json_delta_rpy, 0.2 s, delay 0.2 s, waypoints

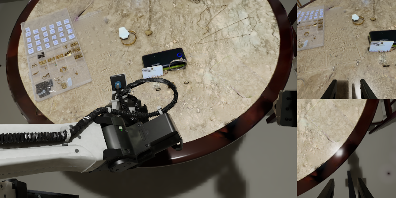R 265 -266 125, 49 -1 -87, 0 -100 1, 35. L 267 110 90, 82 29 -49, 30 -95 -7, 35. Camera 42 -13 568, 44 11 -89, 10 -99 -7

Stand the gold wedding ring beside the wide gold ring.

{"right": {"position": {"x": 0.1, "y": 0.8, "z": -0.1}, "rotation": {"roll": 0.0, "pitch": 0.0, "yaw": 0.1}, "grip": 0.39}, "left": {"position": {"x": -7.2, "y": 43.2, "z": 22.3}, "rotation": {"roll": -2.6, "pitch": -1.0, "yaw": 1.6}}}
